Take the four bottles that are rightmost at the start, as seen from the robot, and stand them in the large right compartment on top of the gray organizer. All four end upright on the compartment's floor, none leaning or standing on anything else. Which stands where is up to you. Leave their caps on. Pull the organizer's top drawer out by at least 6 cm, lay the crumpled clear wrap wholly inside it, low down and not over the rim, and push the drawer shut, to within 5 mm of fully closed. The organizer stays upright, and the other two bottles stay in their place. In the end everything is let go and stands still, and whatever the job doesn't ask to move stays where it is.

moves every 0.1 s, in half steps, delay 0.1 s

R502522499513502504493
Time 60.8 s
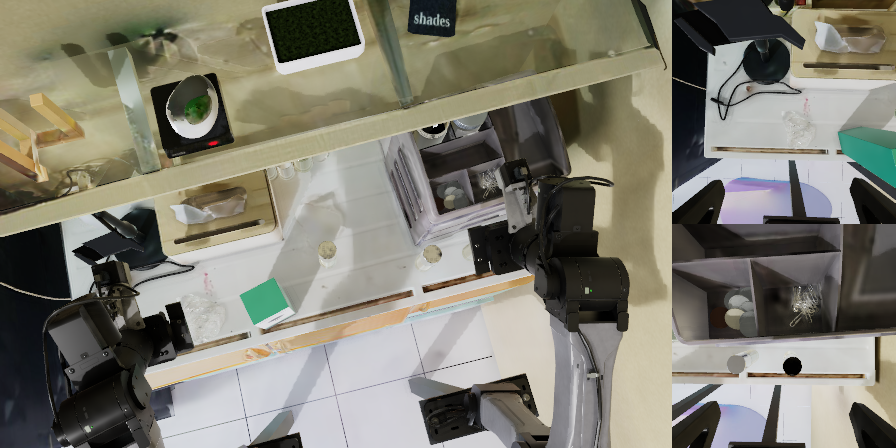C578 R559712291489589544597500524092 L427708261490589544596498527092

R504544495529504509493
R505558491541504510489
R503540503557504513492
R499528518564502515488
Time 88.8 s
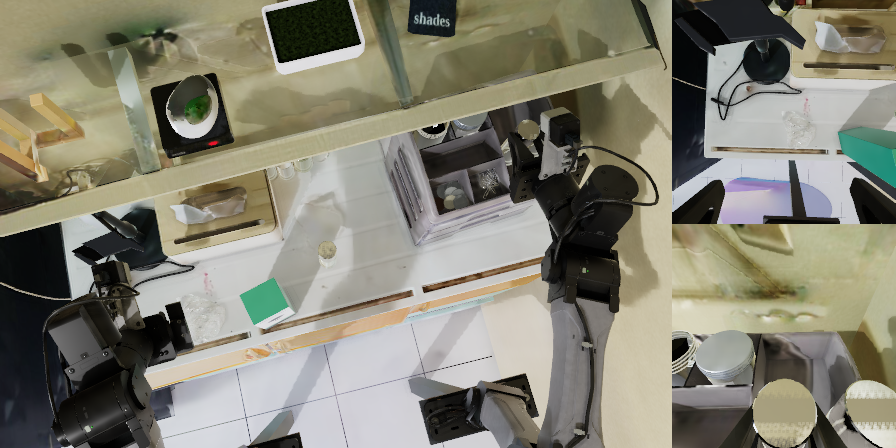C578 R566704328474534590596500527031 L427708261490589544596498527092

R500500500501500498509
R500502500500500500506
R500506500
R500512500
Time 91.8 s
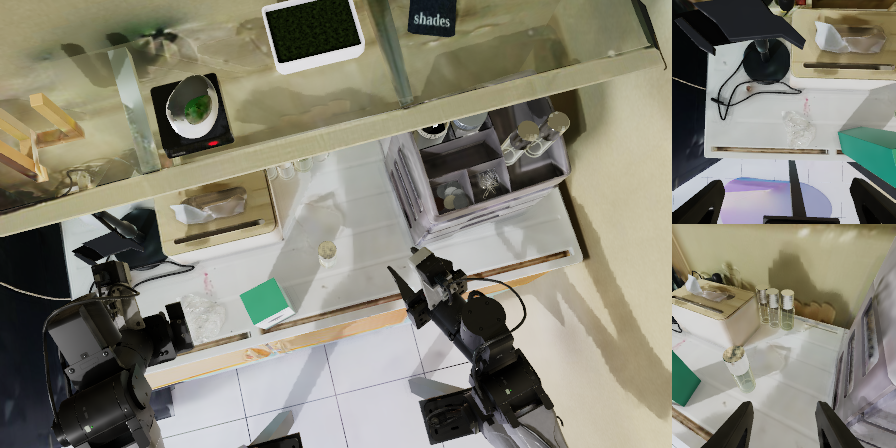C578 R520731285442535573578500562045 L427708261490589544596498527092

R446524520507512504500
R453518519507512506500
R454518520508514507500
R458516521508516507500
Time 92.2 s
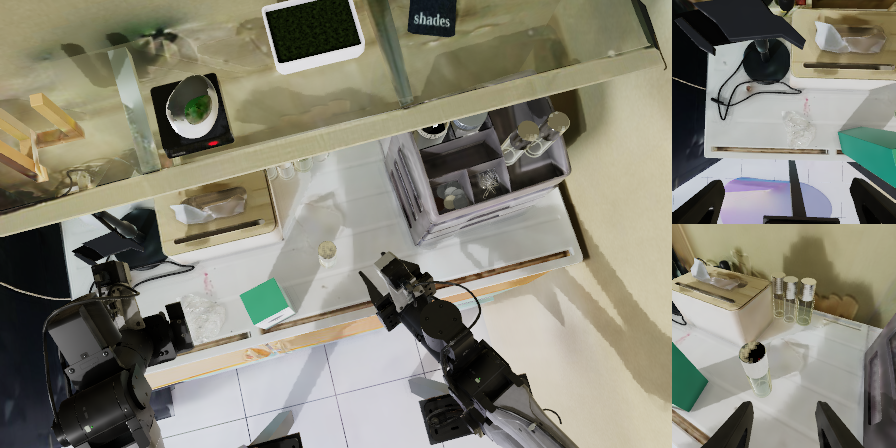C578 R510739285442537572578499563045 L427708261490589544596498527092

R455510518508514509500
R470502518508512509500
R477498520508512509500
R480498517506510508500
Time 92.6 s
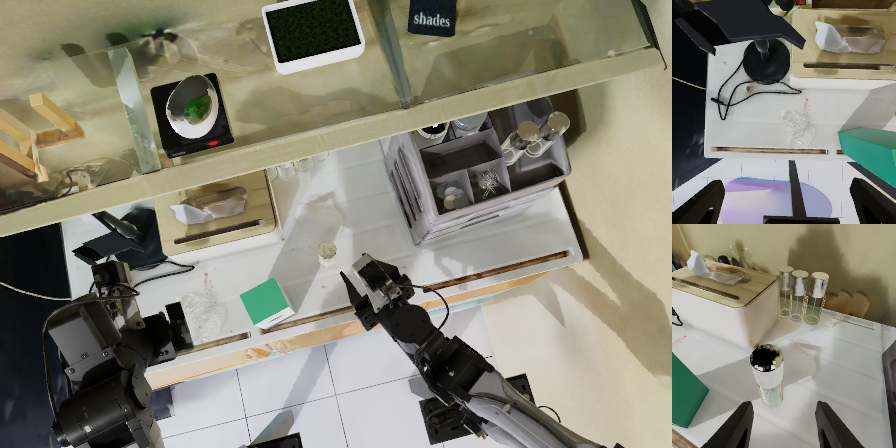C578 R503743286443536574579498561045 L427708261490589544596498527092

R478504512505508506500
R483506509503508505500
R485504510503508505500
R487504509501506502500
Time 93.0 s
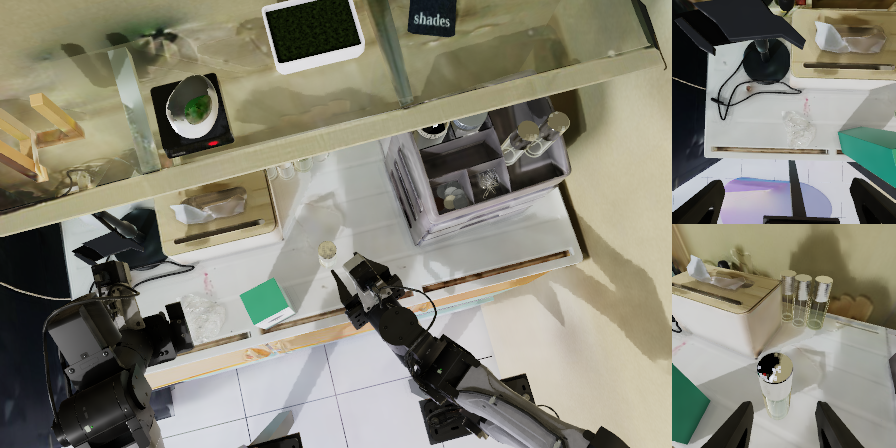C578 R499744286444534575580498560045 L427708261490589544596498527092

R487506509501506502500
R487506509
R489504509
R495500509
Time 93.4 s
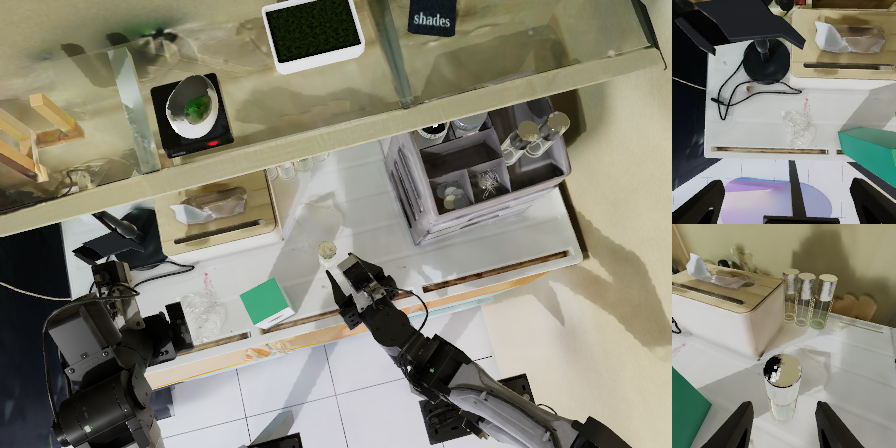C578 R497746286444534576580498560045 L427708261490589544596498527092

R498498508
R498498508
R498500508
R500502506
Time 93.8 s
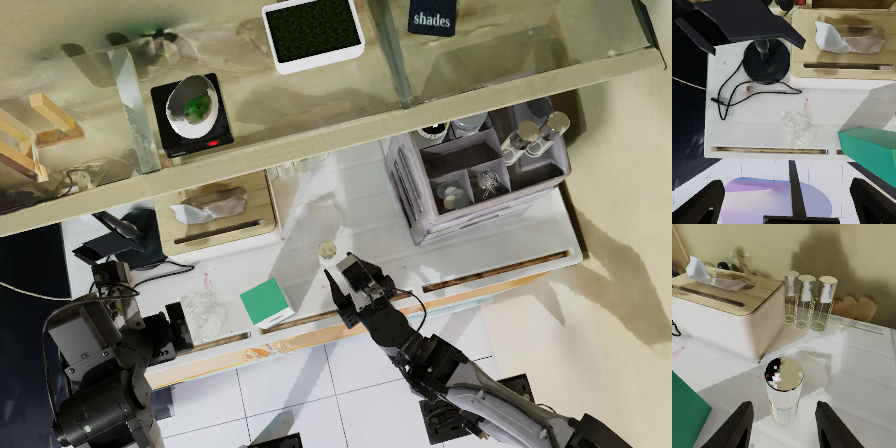C578 R497746287445533576581499559045 L427708261490589544596498527092

R500500506
R499496504
R499498502
hold
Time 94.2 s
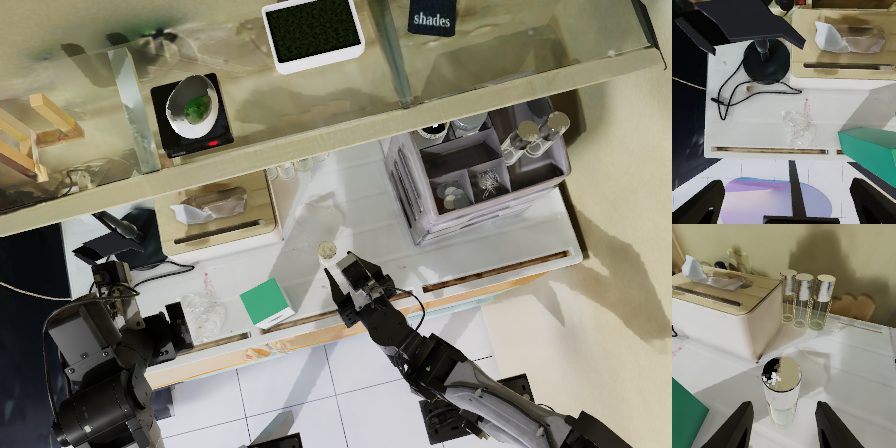C578 R497746287446533577581499558045 L427708261490589544596498527092

hold
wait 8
R482490520503496505500
R468482532506496508500
R465478533508494509500
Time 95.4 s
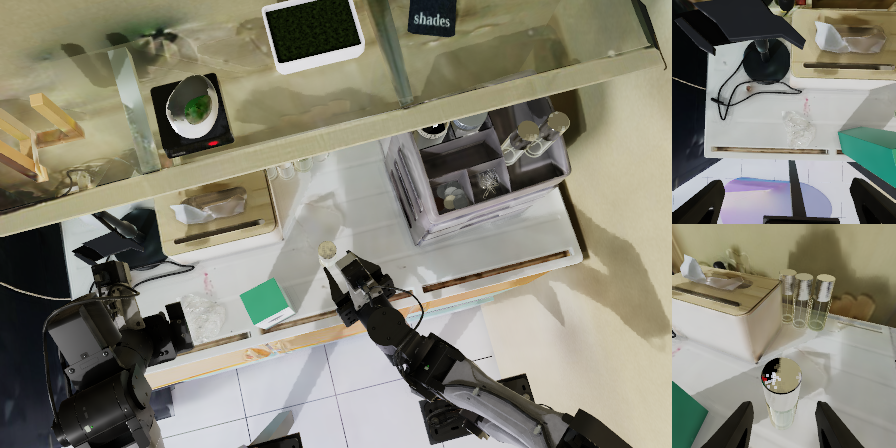C578 R496747288446533577582499558045 L427708261490589544596498527092

R469476535510494509500
R474480532508494509500
R480486525507496506500
R487494515506496502500
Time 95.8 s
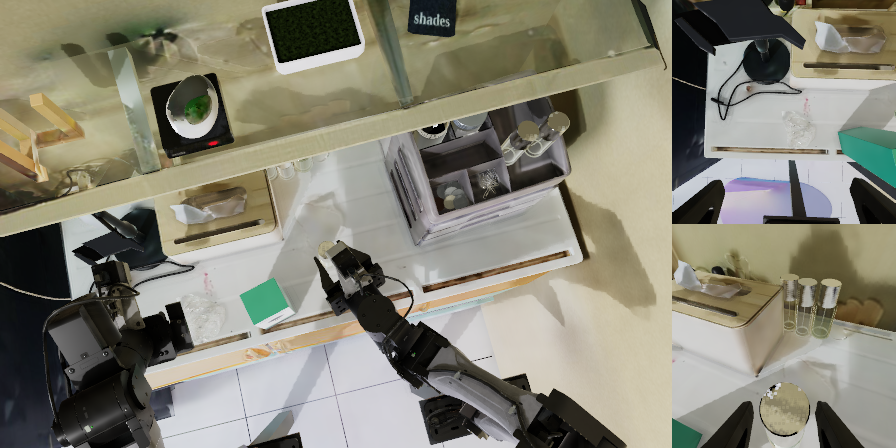C578 R492748293445532577582501558045 L427708261490589544596498527092

R493498508504496501500
R496504507502498499500
R498510506
R500512506501498496500
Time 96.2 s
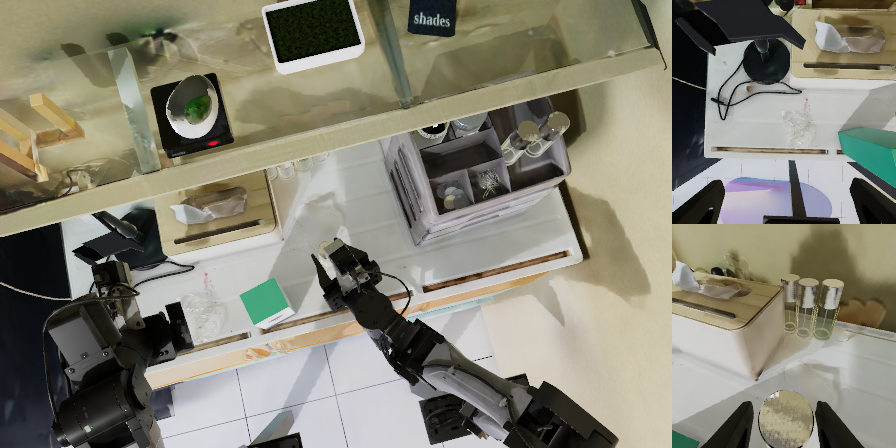C578 R491749294445531577582501558045 L427708261490589544596498527092

R503514505499498496500
R505518504
R505516504500500494500
R505514504
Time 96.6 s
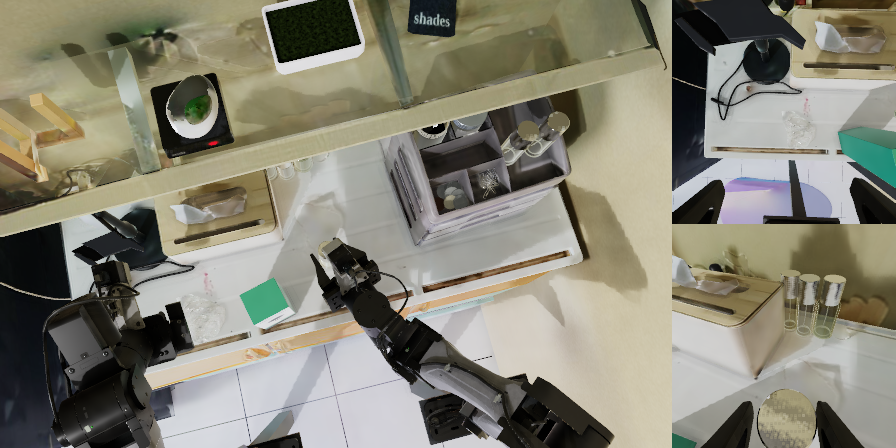C578 R491750294445532577582501558045 L427708261490589544596498527092

R506510502
R506508502
R506508502
R506508502
R506508502
R504508501
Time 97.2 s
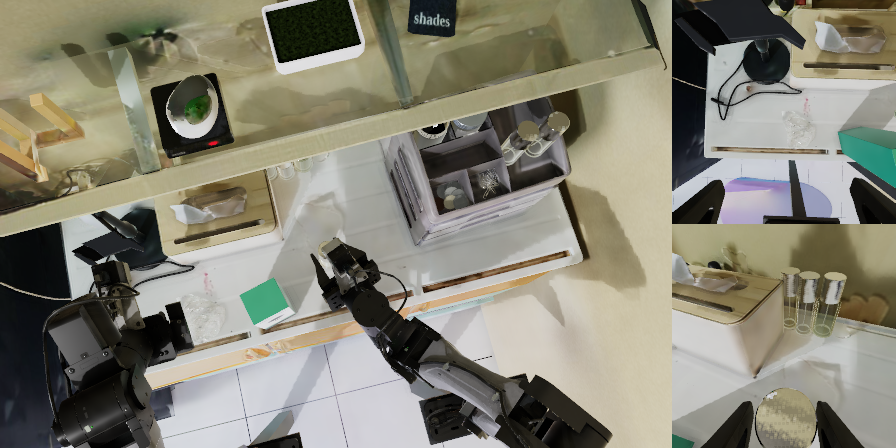C578 R491751294445532577582500558045 L427708261490589544596498527092

R502508499
R502506499
R502504499
R503504497
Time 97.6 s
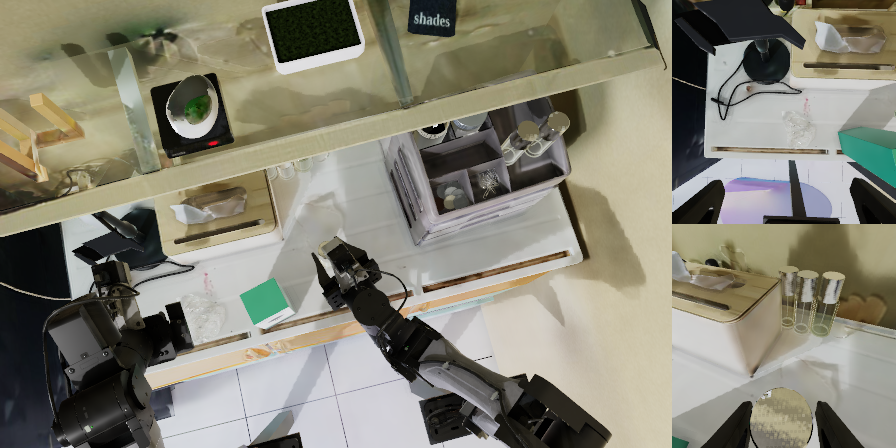C578 R491751295446532578582499557045 L427708261490589544596498527092

R501504496
hold
hold
hold
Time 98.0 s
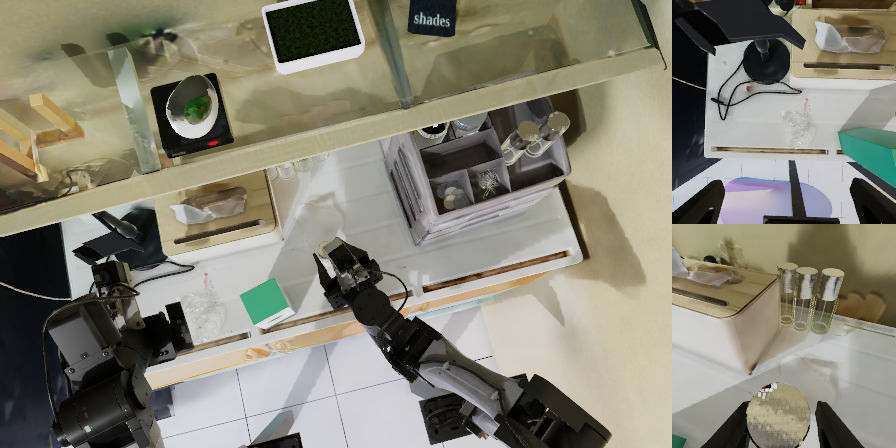C578 R492752295446533578582498557045 L427708261490589544596498527092

hold
R498498499499498502474
R498498499499500502474
R500498500499500502486
R500498500499500502489
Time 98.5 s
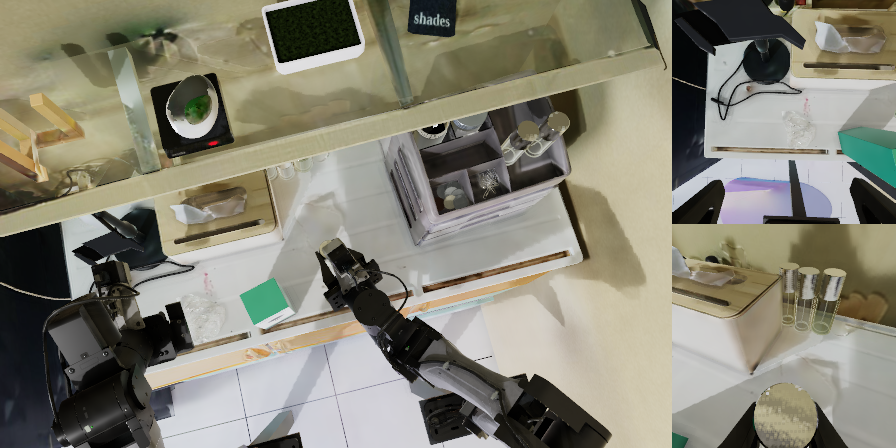C578 R491752294446533577581498558032 L427708261490589544596498527092

R500498500499500502489
R500498500499500502489
R506470493500502500490
R512442487500506500490
R543418481500512500490
R565402484501518502490
